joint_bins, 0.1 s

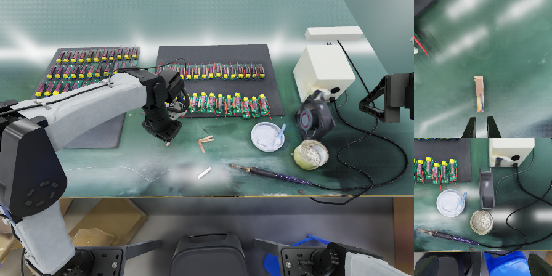R joints -12 78 99 -84 -6 -10, 279 -352 304, 46 0 -89, -1 -100 0, 92. L joints -29 124 97 -65 0 1, 353 115 37, -4 2 -100, -50 -86 1, 13. Camera 85 -27 573, 44 2 -90, 0 -100 -2

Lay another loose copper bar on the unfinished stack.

128 128 128 128 128 128 255 120 138 146 121 128 145 36
